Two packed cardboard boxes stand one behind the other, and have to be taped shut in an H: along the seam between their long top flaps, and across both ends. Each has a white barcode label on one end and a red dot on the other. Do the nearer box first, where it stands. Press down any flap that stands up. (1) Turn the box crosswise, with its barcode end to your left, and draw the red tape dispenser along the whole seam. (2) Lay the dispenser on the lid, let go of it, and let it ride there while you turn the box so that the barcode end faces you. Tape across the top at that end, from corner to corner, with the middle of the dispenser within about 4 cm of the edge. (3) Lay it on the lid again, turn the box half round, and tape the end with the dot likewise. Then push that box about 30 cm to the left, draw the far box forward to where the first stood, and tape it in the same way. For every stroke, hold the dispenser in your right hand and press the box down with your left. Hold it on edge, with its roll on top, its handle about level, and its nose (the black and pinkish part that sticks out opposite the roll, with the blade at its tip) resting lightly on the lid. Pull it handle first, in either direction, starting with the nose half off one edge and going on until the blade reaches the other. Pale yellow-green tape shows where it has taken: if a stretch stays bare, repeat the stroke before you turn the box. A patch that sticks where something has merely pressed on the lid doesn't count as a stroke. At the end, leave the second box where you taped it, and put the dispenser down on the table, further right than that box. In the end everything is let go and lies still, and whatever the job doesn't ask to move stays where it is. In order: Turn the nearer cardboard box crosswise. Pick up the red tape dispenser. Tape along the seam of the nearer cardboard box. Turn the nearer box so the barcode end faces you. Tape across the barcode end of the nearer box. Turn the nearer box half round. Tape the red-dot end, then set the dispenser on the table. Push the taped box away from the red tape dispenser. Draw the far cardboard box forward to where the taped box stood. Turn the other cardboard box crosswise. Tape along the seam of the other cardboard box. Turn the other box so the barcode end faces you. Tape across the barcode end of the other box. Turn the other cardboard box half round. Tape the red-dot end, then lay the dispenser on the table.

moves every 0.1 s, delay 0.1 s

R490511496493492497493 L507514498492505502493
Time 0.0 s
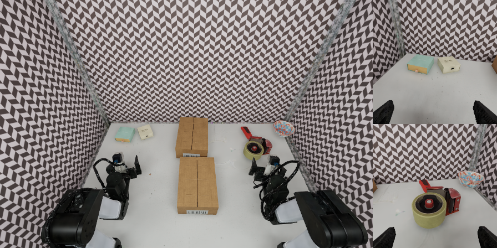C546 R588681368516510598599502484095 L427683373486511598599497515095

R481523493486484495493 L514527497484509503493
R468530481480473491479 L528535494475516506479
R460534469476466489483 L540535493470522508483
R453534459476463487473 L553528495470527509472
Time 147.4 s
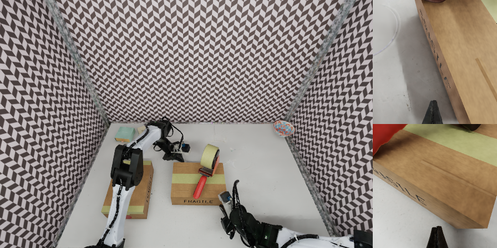C546 R534702324459558570587501550000 L493703377563574477465501406000

R492490518501506502500 L498494487504494500500
R496489518501494503500 L492497484504490501500
R501491518500485502500 L489499483504487501500
R504491519501480501500 L486502476501485502500
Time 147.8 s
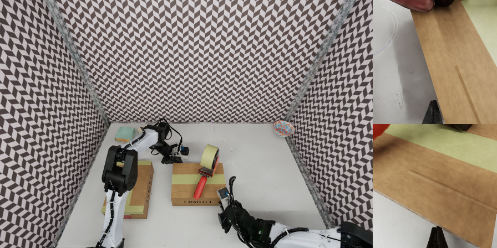C546 R534703328462560570588501547000 L491700372564575484470505405000

R506490520503479501500 L486506470498484502500
R504491521503479500500 L489509467496484503500
R503490523503479501500 L491512464494484503500
R501490526503479500500 L494513462493484503500
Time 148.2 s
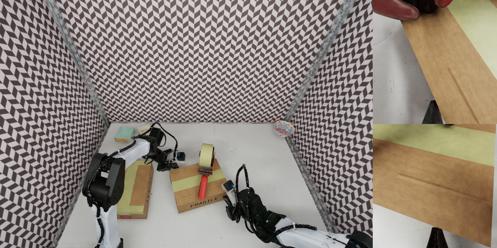C546 R540704335452563561580503560000 L486698363564577499487509401000

R498486529504479501500 L497513460493485503500
R495484531505480501500 L500513459493485503500
R492484531505480501500 L503514459492485503500
R488485532504479501500 L505514460492485503500
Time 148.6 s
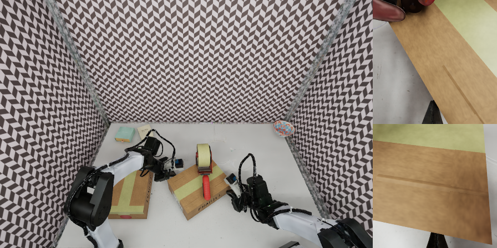C546 R544705342447566553573504569000 L484698354562578508501509400000

R486485533503479502500 L506514461492485502500
R482486533503479502500 L507512463493485502500
R478487532502478502500 L507511465493485501500
R474489529501478502500 L508509468494484501500
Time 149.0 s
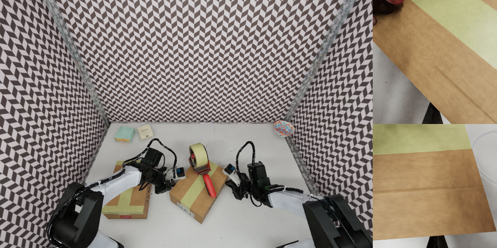C546 R543704354441568544561502579000 L484700342556582514517505402000

R471490527500478503500 L509507471495484501500
R468491524500479503500 L511505473496485500500
R466493521499479503500 L512504476497486499500
R468493514499482504500 L512504481498490499500
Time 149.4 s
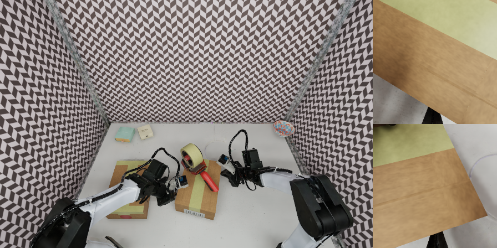C546 R539702364437569536549500587000 L486701332552584517528503404000

R470494509499485504500 L510504486499494498500
R483496497497488504500 L503503491500499498500
R492498491495490504500 L497503493500503497500
R504492485493492504514 L490494501502506494500
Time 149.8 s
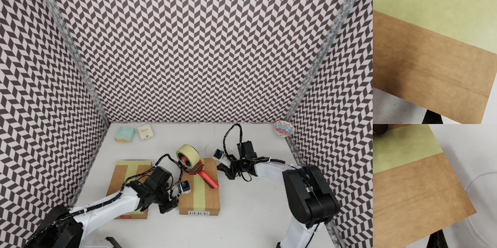C546 R535701369434569531541498591000 L487701327550585518532501405000

R514485481491494505505 L484488506503510491500
R516465479492499505509 L479474523507512485500
R516445479494504505505 L481462535511516480500
R502428481499509506526 L479457550515517477500
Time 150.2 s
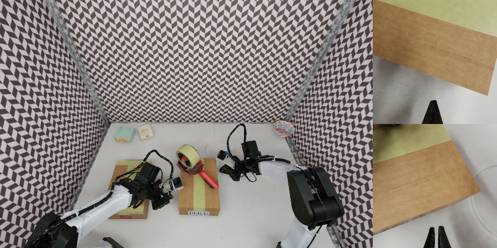C546 R539698365433569526539503592008 L480697331557580518529501404000

R491423481501513507520 L477460558517518476500
R474433480502517509530 L479479560508515485500
R462445479503520510520 L482492560499512492500
R454473476501519511520 L499497554494508500500
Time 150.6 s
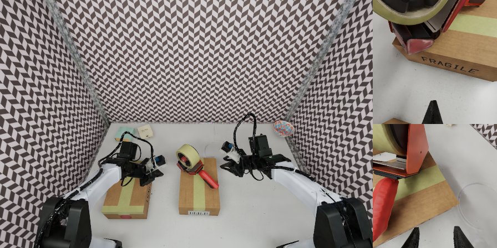C546 R535673360431562539547497588044 L470686354571567522523507403000

R455495478500518512510 L509500547490504504500
R468513484497513508506 L513502528492502503500
R480519488497508504500 L513506517495502502500
R491507498499506503500 L506511504495501501500
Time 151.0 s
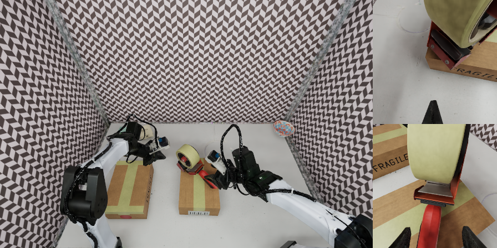C546 R520673348431557544554500584059 L473682370571569516517505402000

R497500504500505502500 L502513502495500501500
R498496505500504502500 L500512503497499501500
R498497503500502502500 L500511504
R497497502 L500511504
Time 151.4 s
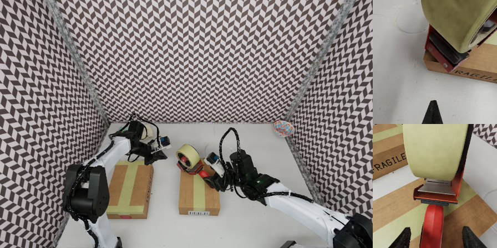C546 R520675348432557547557501582059 L474682370570570513516503401000

R497498502 L500511504
R498498501 L500510504
R499499501 L500507503
L500503502
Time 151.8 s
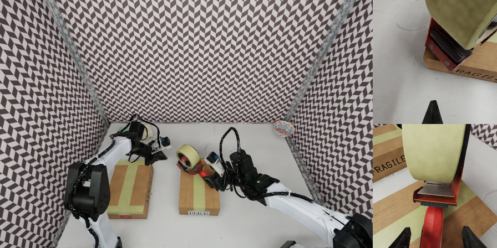C546 R519674349432556547558501582059 L474684370570570513517501401000

hold
hold
hold
hold
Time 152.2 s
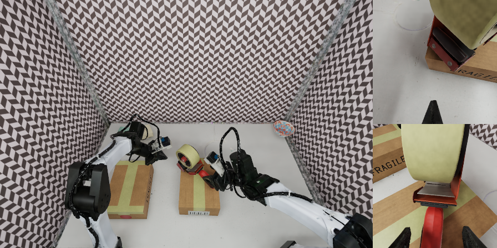C546 R519674349432556547558502581059 L474685371570570513517502401000

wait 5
R498500504501502501500
R497500507503504502500
R495508508503506502500
R495516508502508502500
